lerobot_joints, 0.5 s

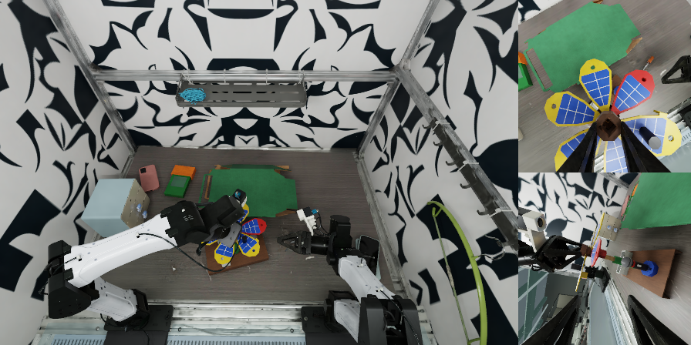R joints -1 62 18 3 -79 28, 197 -142 169, 16 98 -13, 33 -17 -93, 62. L joints -62 86 82 -60 -16 -26, 215 17 226, 44 -24 -87, -51 -86 -2, 34. Camera -114 -63 914, 62 0 -78, 1 -100 1
{"right_j1.pos": -1.2, "right_j2.pos": 62.4, "right_j3.pos": 17.8, "right_j4.pos": 2.6, "right_j5.pos": -79.2, "right_j6.pos": 27.8, "right_grip.pos": 69, "left_j1.pos": -61.7, "left_j2.pos": 86.1, "left_j3.pos": 81.9, "left_j4.pos": -59.5, "left_j5.pos": -15.9, "left_j6.pos": -25.8, "left_grip.pos": 37}

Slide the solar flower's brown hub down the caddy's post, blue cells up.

{"right_j1.pos": -1.2, "right_j2.pos": 62.4, "right_j3.pos": 17.8, "right_j4.pos": 2.6, "right_j5.pos": -79.2, "right_j6.pos": 27.8, "right_grip.pos": 69, "left_j1.pos": -61.5, "left_j2.pos": 85.6, "left_j3.pos": 73.1, "left_j4.pos": -51.2, "left_j5.pos": -15.9, "left_j6.pos": -25.9, "left_grip.pos": 0}
